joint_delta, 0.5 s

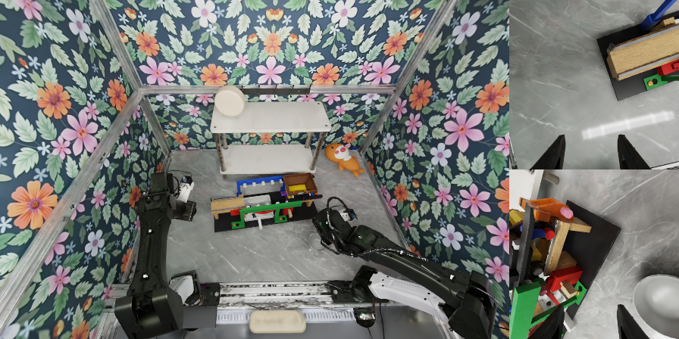R joints 45 53 34 -34 24 96, 226 -180 133, 66 9 -74, -63 -48 -61, 49. L joints 12 64 62 -65 12 22, 251 324 202, 41 -11 -91, -22 -98 2, 49. Camera -125 84 908, 63 -1 -78, -2 -100 0

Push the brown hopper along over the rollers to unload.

R507503487520514504501 L500500500500500500501
